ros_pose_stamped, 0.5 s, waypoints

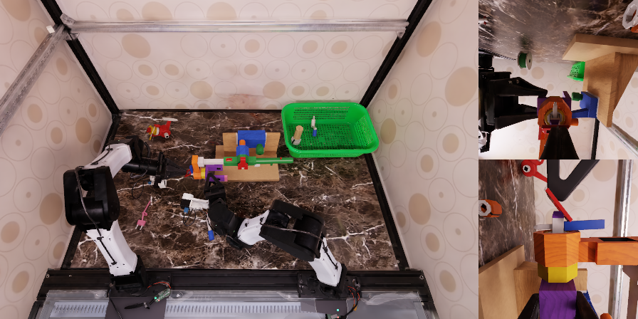R 321 84 126, 96 26 -5, 6 -3 100, 28. L 349 189 130, 5 -92 -39, 99 8 -7, 0. Camera -89 -15 912, 53 0 -85, 0 -100 0
right_pose: {position: {x: 0.3207, y: 0.0845, z: 0.1261}, orientation: {x: 0.452, y: 0.566, z: 0.557, w: 0.407}}
right_gripper: {position: 0.0279}
left_pose: {position: {x: 0.3491, y: 0.1888, z: 0.1300}, orientation: {x: 0.551, y: 0.625, z: -0.395, w: 0.386}}
left_gripper: {position: 0.0000}

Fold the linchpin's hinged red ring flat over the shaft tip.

right_pose: {position: {x: 0.3208, y: 0.0843, z: 0.1259}, orientation: {x: 0.452, y: 0.566, z: 0.556, w: 0.407}}
right_gripper: {position: 0.0239}
left_pose: {position: {x: 0.3489, y: 0.1771, z: 0.1189}, orientation: {x: 0.559, y: 0.620, z: -0.393, w: 0.384}}
left_gripper: {position: 0.0003}
